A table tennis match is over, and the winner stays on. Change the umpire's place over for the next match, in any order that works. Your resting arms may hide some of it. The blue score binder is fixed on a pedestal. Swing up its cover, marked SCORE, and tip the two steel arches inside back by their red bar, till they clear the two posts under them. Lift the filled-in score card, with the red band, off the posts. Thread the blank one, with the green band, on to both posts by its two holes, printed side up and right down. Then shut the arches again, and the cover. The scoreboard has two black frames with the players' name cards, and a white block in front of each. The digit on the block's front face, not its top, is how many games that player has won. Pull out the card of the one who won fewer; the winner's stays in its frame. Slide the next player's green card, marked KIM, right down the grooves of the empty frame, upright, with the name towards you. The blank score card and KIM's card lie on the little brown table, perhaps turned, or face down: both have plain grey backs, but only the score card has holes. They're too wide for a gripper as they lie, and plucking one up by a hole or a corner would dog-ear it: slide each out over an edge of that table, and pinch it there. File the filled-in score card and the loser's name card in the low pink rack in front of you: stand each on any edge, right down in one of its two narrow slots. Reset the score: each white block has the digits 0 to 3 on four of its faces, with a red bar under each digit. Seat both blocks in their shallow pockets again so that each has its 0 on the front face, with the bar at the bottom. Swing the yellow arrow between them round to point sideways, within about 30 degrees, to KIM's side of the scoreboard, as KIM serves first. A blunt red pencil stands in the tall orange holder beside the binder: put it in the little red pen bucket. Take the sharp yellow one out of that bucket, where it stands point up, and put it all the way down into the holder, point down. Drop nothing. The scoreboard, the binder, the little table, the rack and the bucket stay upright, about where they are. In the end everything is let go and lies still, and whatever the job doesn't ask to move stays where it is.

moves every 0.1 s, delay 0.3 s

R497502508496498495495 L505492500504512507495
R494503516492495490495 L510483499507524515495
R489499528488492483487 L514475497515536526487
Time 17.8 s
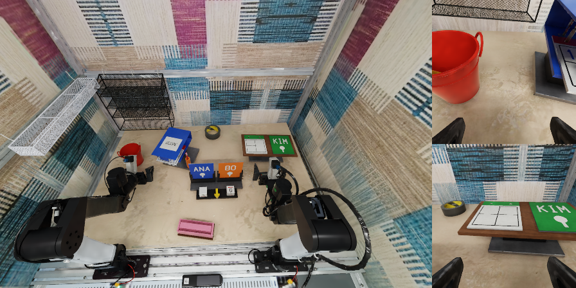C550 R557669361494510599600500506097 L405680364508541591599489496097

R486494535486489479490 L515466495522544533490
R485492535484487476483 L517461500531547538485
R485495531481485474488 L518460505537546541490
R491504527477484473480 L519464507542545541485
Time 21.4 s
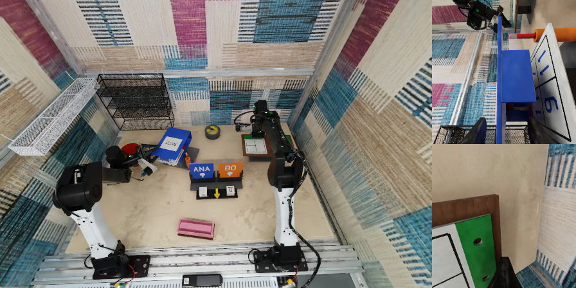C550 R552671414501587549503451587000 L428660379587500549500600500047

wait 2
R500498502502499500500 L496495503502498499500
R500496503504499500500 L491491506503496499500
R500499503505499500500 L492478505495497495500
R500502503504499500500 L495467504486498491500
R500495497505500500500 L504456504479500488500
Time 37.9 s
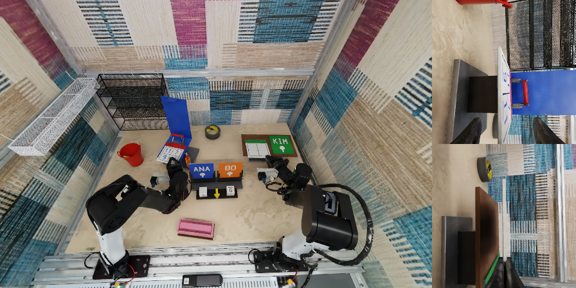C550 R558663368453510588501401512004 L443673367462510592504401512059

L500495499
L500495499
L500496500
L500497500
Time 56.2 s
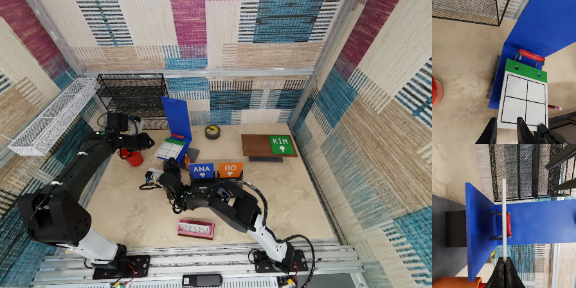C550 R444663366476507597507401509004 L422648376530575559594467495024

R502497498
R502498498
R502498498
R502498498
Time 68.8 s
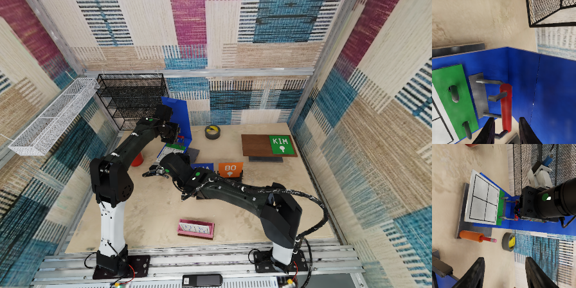C550 R461645354466554577503419558047 L447662401518582554524443579028

R559503486446482510500 L498502500
R560499469448480516500 L498502500
R560490456451479521500 L498502500
R562492452460480524500 L499502499
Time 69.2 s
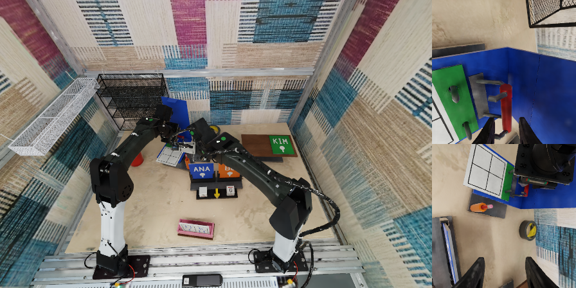C550 R480640362462576553505444583047 L447662401518582554524443579028

R562494457469482526500 L499502499
R559509464478486523500 L499502499
R555517469486489520500
R522521477494491516500
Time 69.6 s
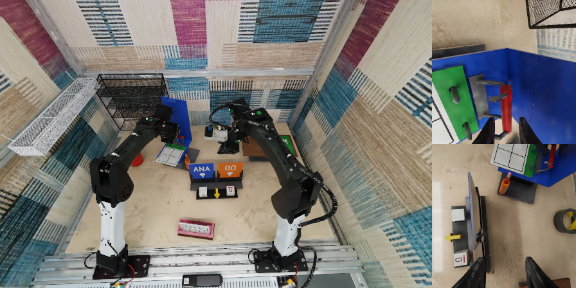C550 R508640359443581512504488599047 L446662401517582554524443579028

R492515485502492513500
R472507490506492509500
R468500493508494507500
R475495494507496506500
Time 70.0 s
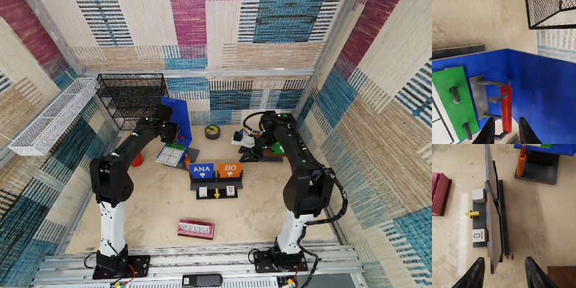C550 R523653355434575497503506600047 L446662401517582554524443579028

R480494493505498506500
R487490493504499506500
R491486493503499506500
R494482493503499506500
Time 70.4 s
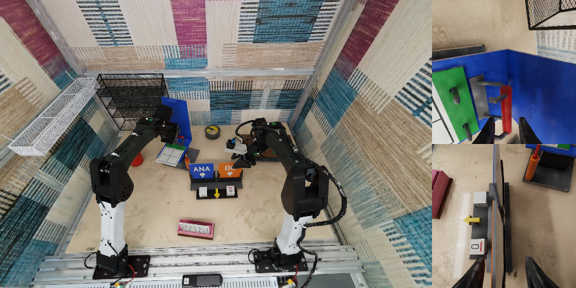C550 R516658354433574496497503600047 L446662401517582554524443579028

R494481493502499505500
R495481492502499505500
R495481491502499505500
R495481491502498505500
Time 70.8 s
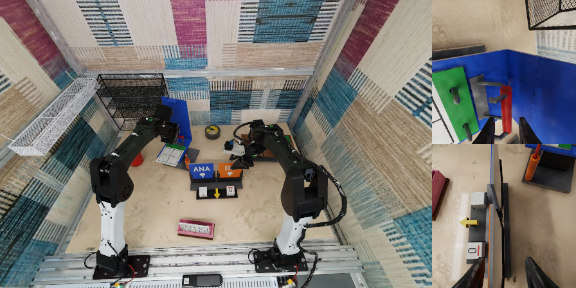C550 R515660354433574497497502600047 L446662401517582554524443579028

R495481491502498505500
R495481491502498505500
R495481491502498505500
R495481491502498505500
R495481491502498505500
R495483491501498505500
R496488493501499504500
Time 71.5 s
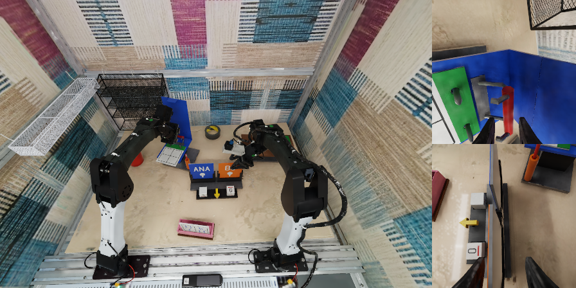C550 R514660354433574497498502600047 L446663400517583554524443579028

R497495496
R498499498
R499501498
R499501498
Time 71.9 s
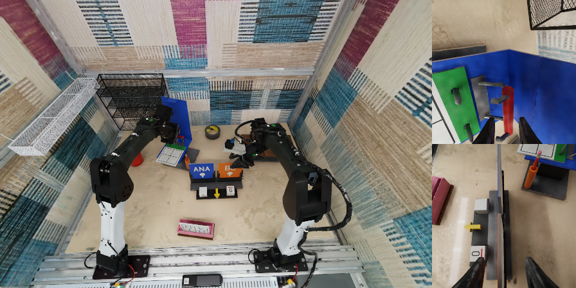C550 R513655352430571498497499600047 L446663400517583554524444579028

R499502498
R499502498
R499502498
R499502498
R499501499
R500501499
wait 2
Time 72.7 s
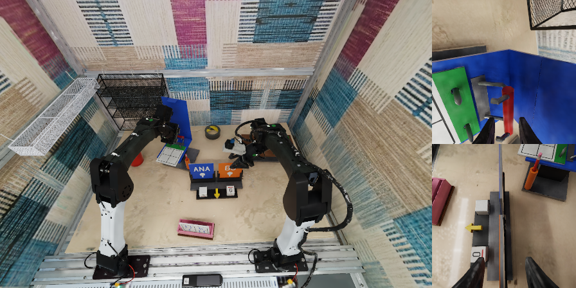C550 R513655352430571498497500600047 L446663400517583554524444579028

L503502503500500498500
L506505506501501496500
L505508509501501496500
L504512511500501496500
L502512509
L501510508
L500504507501499499495
L500501506502499500495
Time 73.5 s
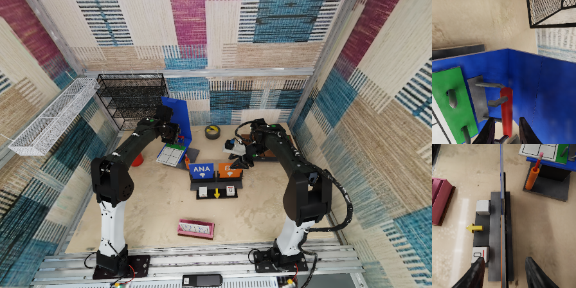C550 R513655352429571498497500600047 L447665401518583553524444579028

L498495500503499500495
L497490494504499500495
L497487492505499499495
L496485489505499499495
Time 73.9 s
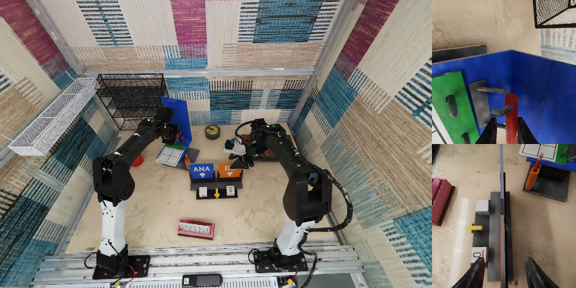C550 R513655352429571498497500600047 L447666402518583553524444579023

L495486490510499498495
L496487493515499496495
L498491492516500495495
L501494492515501494495
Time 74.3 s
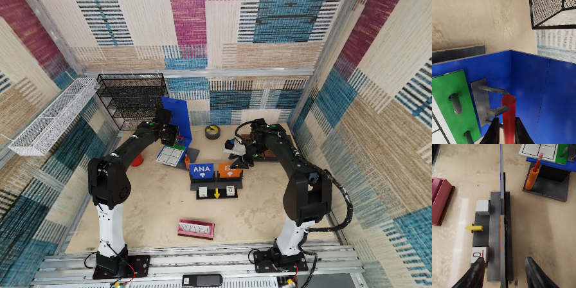C550 R513655352429571498497500600047 L446665400519579558523439576017

L500499494510501495495
L498502493505501496495
L498503494501501498495
L498506492499501498509
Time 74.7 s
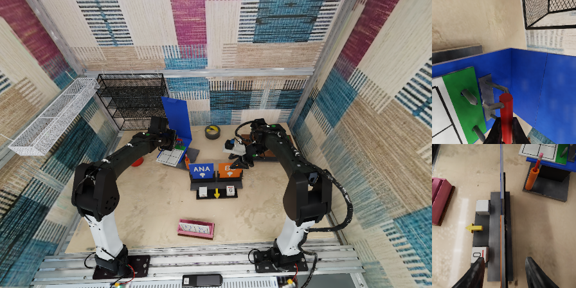C550 R513655352429571498497500600047 L445664397522568570520427565013

L497508491
L497509490497501499500
L497510490496501499500
L497510490495501500500
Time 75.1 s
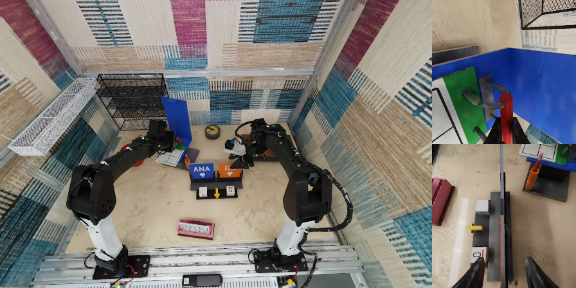C550 R513655352429571498497500600047 L445664396523565572519424562013

L497512492494500500526
L497514494494499501525
L497513498495499501514
L499507502
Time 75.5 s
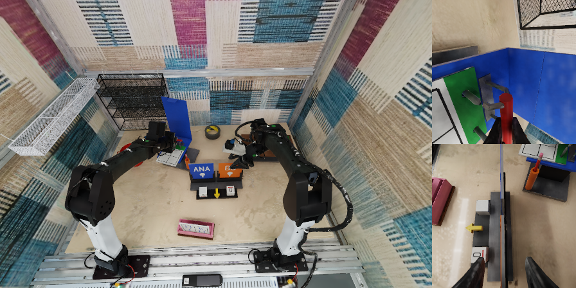C550 R513655352429571498497500600047 L445665396523565572519424562024

L499506503
L499506503
L499506502
L499506503
